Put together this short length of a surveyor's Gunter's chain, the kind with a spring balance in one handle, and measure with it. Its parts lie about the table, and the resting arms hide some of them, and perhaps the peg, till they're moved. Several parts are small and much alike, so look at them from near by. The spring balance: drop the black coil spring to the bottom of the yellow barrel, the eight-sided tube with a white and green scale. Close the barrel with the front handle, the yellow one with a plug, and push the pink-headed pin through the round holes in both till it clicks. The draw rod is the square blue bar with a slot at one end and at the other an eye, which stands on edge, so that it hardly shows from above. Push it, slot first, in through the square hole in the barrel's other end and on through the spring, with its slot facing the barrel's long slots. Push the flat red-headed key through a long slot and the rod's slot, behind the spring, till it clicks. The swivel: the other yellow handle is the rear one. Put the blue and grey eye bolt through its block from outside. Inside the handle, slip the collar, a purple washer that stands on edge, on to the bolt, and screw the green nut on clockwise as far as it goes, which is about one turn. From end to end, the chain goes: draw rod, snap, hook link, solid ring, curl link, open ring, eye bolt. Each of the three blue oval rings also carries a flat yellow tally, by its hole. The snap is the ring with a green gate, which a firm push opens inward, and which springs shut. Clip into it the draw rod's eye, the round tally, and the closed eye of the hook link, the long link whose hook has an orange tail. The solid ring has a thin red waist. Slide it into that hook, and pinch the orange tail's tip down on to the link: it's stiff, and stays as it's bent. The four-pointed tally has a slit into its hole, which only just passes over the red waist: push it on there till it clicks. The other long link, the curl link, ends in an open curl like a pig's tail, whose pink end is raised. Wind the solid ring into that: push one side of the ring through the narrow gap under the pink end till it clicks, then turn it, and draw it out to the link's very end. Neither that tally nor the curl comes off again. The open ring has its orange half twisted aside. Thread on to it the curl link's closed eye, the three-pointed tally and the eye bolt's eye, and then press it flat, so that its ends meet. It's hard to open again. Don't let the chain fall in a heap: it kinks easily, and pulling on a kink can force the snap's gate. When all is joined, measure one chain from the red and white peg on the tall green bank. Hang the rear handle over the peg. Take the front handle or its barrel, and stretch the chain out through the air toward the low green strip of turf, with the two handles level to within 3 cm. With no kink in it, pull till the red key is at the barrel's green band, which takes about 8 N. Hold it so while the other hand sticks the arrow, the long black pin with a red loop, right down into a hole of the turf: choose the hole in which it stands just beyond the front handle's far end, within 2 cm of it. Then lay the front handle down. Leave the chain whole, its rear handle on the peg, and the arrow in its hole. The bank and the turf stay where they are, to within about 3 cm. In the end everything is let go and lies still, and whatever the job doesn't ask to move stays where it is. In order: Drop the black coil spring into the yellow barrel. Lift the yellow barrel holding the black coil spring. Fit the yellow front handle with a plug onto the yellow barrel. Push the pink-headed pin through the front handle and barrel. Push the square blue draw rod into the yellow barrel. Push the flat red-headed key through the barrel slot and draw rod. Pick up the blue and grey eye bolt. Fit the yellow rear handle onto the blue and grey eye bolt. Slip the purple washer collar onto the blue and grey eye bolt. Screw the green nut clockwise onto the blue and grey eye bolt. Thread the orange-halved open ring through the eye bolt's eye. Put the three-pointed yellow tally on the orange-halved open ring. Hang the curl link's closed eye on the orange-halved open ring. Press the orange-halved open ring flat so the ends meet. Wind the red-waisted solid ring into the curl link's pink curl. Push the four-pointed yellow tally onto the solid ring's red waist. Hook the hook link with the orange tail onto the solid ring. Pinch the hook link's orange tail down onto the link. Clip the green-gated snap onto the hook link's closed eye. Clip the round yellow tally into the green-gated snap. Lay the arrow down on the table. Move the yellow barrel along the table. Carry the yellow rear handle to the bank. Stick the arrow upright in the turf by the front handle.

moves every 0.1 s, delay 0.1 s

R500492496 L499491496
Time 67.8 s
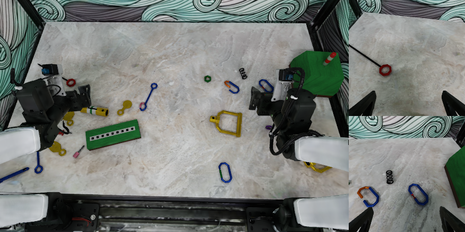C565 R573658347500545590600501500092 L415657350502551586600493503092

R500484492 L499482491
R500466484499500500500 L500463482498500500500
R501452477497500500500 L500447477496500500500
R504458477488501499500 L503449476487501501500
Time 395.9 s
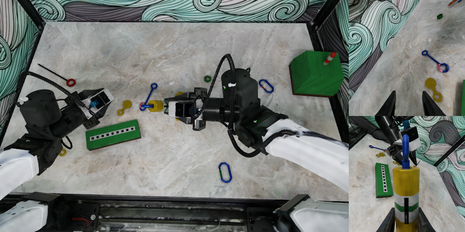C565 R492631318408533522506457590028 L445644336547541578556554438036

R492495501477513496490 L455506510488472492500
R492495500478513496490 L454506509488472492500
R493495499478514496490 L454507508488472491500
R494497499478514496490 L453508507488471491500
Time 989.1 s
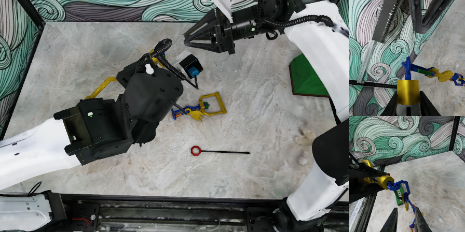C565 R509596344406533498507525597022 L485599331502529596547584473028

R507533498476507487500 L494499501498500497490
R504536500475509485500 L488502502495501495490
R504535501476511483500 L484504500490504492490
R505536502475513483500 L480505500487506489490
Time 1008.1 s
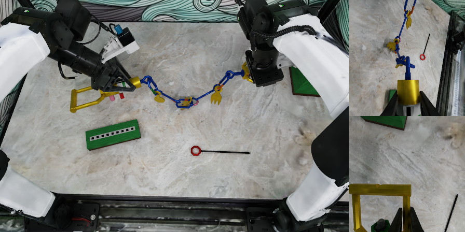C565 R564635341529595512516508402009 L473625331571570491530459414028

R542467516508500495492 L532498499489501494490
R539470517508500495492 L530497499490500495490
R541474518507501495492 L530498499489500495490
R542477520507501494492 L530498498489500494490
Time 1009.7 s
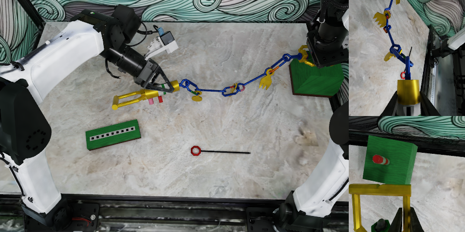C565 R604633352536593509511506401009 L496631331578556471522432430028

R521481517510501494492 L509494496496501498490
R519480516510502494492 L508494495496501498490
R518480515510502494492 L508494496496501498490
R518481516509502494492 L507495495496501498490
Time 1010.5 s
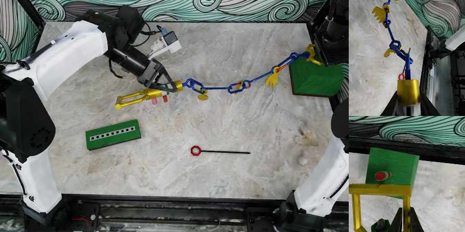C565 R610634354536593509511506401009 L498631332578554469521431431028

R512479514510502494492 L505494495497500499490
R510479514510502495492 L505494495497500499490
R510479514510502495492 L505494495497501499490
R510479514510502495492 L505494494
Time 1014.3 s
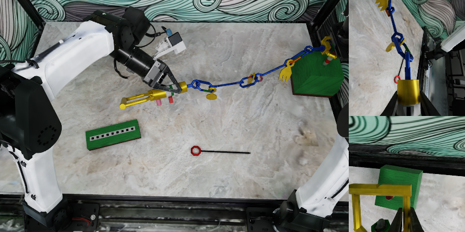C565 R619631356541590515508513401009 L502631331579550465519426435028

R499528503 L498519500494500498490
R498523504 L498521498494500498490
R498518506503499501492 L497521497495500498490
R497514506503499501492 L496518498496500498490
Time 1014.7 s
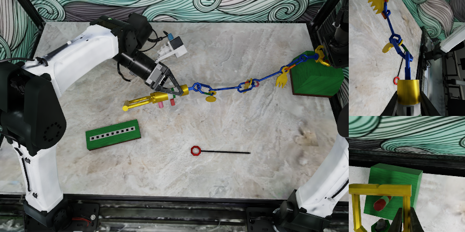C565 R619640356541590512509510401009 L502636330580547462518422440028

R495512506503498501492 L495514500497500498490
R495508505503498501492 L495511500497500499490
R494507504503498501492 L494511500497499499490
R493506504503499501492 L493511499497499499490
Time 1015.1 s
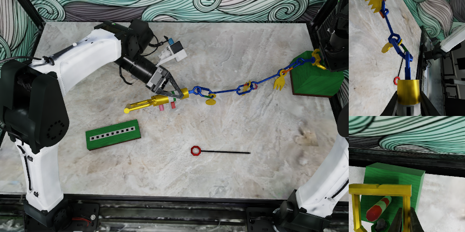C565 R619644356541590513509510401009 L502638330580545461516421442028

R493505503503499501492 L492511499497499499490
R492505503503499501492 L492512499496499499490
R491505503503499501492 L492513499496500499490
R491503503503499501492 L492512498496500499490
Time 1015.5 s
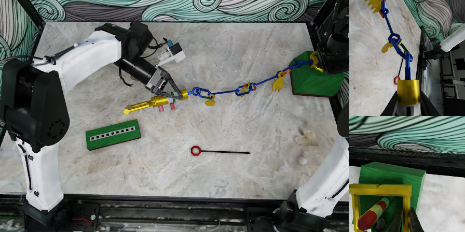C565 R619646356541590513509510401009 L502640330580544460516419443028

R492502502502499502492 L493510498497500499490
R492501501 L493506497
R492501501 L493505497
R491501501 L493505497497499500490
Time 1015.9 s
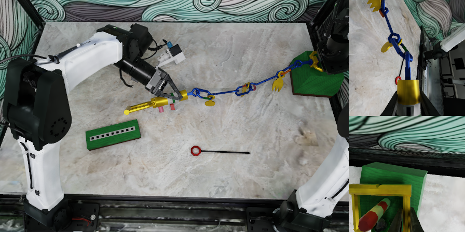C565 R619646357541590514509511401009 L502641331581543460515419443028

R492501501 L493505497497499501490
R492501501 L493506497497499501490
R492501501 L493505497
R491501501 L493505497497499501490
R493501500 L493505497497499501490
R494501500 L493505497497499501490
R494501499 L493505497497499501490
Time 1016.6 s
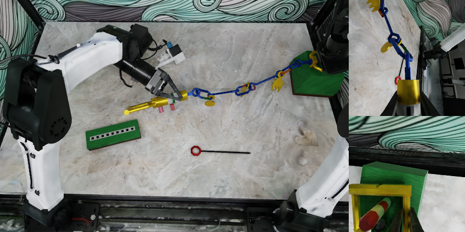C565 R619647357541590515509512401009 L502641330581543460515419443028

R494501499 L493505497
R494501499 L494504498
R494501499 L496501498
R494501499 L498499499
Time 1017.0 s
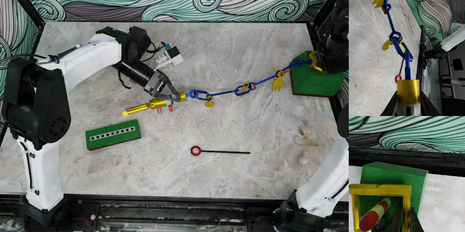C565 R619647357541590515509512401009 L500643330581543459516418445028

R495501499 L499499498
R496500499 L499499498
R497500498 L499499498
R498500498 L499499498
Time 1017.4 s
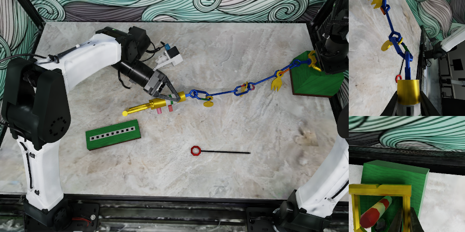C565 R618647357540590516510513401009 L500643330581543459516418445028

R499500498 L499499498
R499500498 L499499498
R499500498 L499498499
R499500498 L499498500
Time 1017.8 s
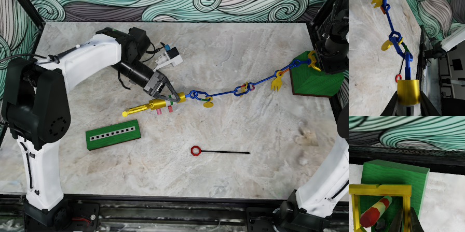C565 R618647357540590516509513401009 L500643330581543459516418446028

R499500498 L499498500
R499500498 L499498500
R499500498 L500498500
R499500498 L500498500
R500500498 L500498500
R500500498 L500498500
R500500497 L500498500
R500500498 L500498500
R500500498500500500514 L500498500
R501499498500500499512 L500498500
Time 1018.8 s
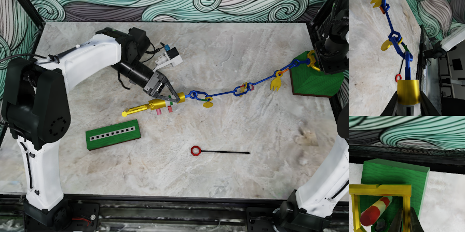C565 R617647358539591516510513401010 L500643330581543459516418446028

R501500498499500499510 L500498500
R501499497 L500498500
R501499497
R501499497
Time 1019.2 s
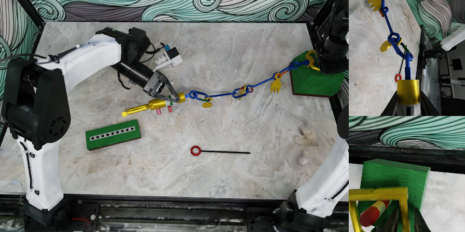C565 R617647358539590516509514401021 L500643330581543459516418446028

R496483495 L500498500
R491467493
R484450490498497499500
R480439487498495499500
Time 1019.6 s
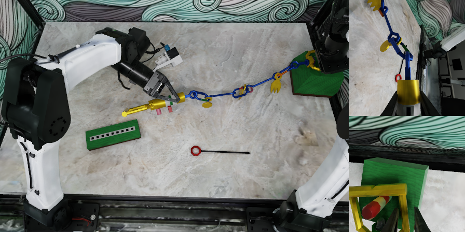C565 R615642358539591516510514401021 L500643330581543459516418446028

R477455481494489499500
R476477474489483498500
R475498470484478498500
R474508470482474498500
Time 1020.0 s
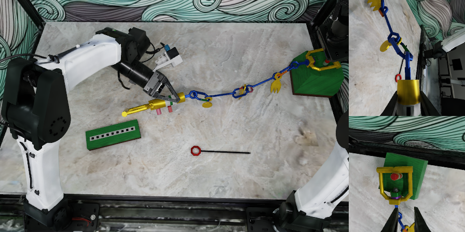C565 R606629353538590520524511404021 L500643330581543459516418446028

R474509473483472498500
R474506475485471498500
R474504475486471498500
R474503476486470498500
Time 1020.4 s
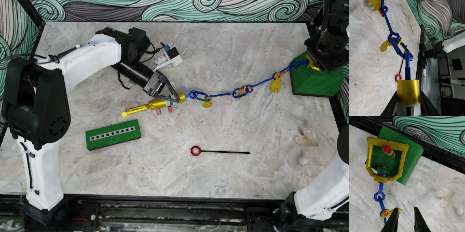C565 R598631346534592518548499412021 L500643330581543459516418446028

R475505476486470498500
R475506475486470498500
R475507474486471498500
R475507474486471498500
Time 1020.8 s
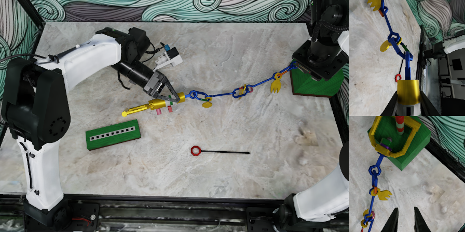C565 R591632340532593517567491426021 L500643330581543459516418446028

R475507475487471498500
R476508474486470498500
R476508474486470498500
R477508474486470498500
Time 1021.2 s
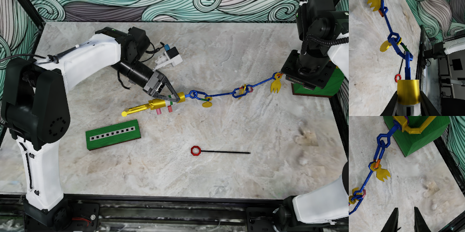C565 R583633334529594517584484448021 L500643330581543459516418446028

R477509473486471498500
R477510473486471498500
R477510473486471498500
R478511474486471498500
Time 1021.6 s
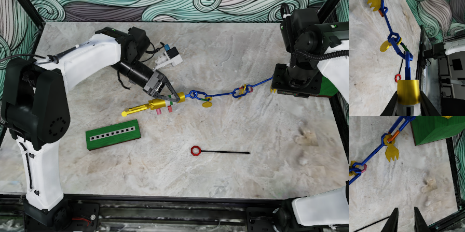C565 R575635328526595516594479474021 L500642330581543459516418446028

R478511474487471498500
R479511474487471497500
R479512475487471497500
R479512476486471497500
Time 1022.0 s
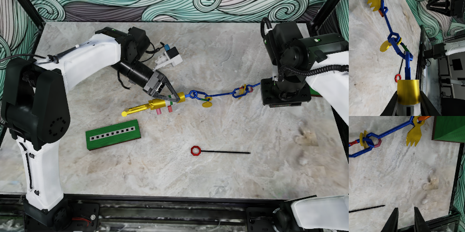C565 R568638322524596515597475502021 L500642330581543459516418446028

R480513476486471497500
R481513476486471498500
R482513475486471498500
R482513476487471498500
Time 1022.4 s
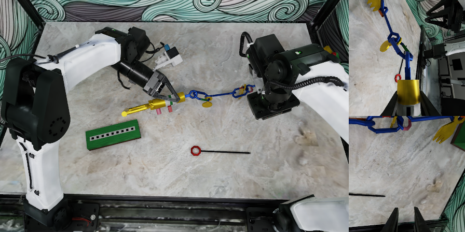C565 R561641317522597512592475530021 L500642330581543459516418446028

R482514477487471497500
R482515478487471497500
R483515480487471497500
R483515481487471498500
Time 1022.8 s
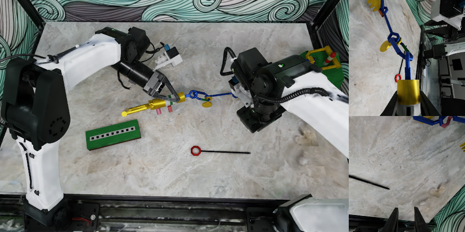C565 R554645312522597509579477556021 L500642330581543459516418446028

R484516482487471498500
R483517482487471498500
R484519483487470497500
R485520483486470497500
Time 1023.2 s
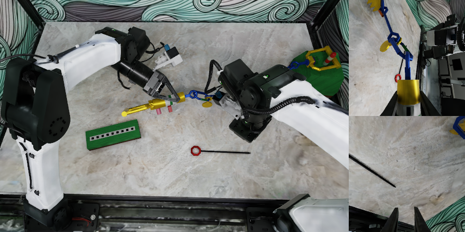C565 R549648308521597508561481577021 L500642330581543459516418446028

R486521483486471496500
R487522484485471496500
R492518487488478497500
R493517488488480497500
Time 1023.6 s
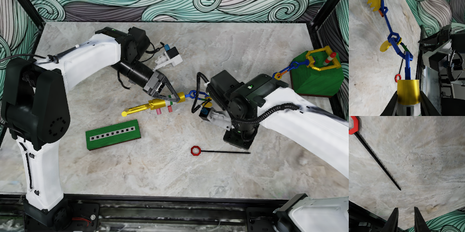C565 R544652305521598506539486591021 L500642330581543459516418446028

R494516487489481497500
R494515487489482496500
R496515487489483496500
R497514488489485496500
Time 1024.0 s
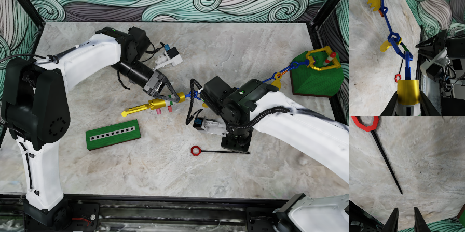C565 R542655304521598506525489596021 L500642330581543459516418446028

R498514488489485497500
R499513489490489497500
R500513488490488497500
R499513488490488496500
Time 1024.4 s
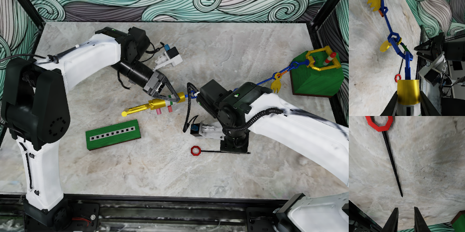C565 R540657303521598505514492599021 L500642330581543459516418446028

R499513487490488496500
R500511489491491496500
R502509490492494497500
R503508491492496497500
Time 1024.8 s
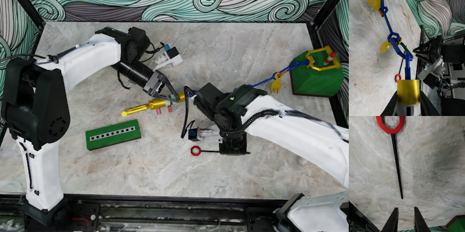C565 R539658302521598505508494600021 L500642330581543459516418446028

R504508491492497497500
R504508490492497497500
R504508490492497497500
R504508491492497496500
